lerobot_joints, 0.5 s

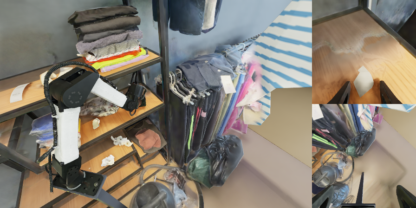R joints -12 77 99 -85 -6 -10, 274 -445 595, 46 0 -89, -1 -100 -1, 94. L joints -21 121 61 19 -27 -23, 493 294 304, 79 19 -58, 24 -97 2, 46. Camera -85 9 840, 70 21 -68, 21 -97 -9
{"right_j1.pos": -12.4, "right_j2.pos": 77.5, "right_j3.pos": 98.9, "right_j4.pos": -84.7, "right_j5.pos": -5.7, "right_j6.pos": -10.3, "right_grip.pos": 100, "left_j1.pos": -20.8, "left_j2.pos": 120.6, "left_j3.pos": 60.8, "left_j4.pos": 18.9, "left_j5.pos": -27.4, "left_j6.pos": -22.7, "left_grip.pos": 49}

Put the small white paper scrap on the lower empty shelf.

{"right_j1.pos": -12.4, "right_j2.pos": 77.5, "right_j3.pos": 98.9, "right_j4.pos": -84.7, "right_j5.pos": -5.7, "right_j6.pos": -10.3, "right_grip.pos": 100, "left_j1.pos": -20.8, "left_j2.pos": 121.9, "left_j3.pos": 61.0, "left_j4.pos": 19.9, "left_j5.pos": -28.0, "left_j6.pos": -22.3, "left_grip.pos": 37}
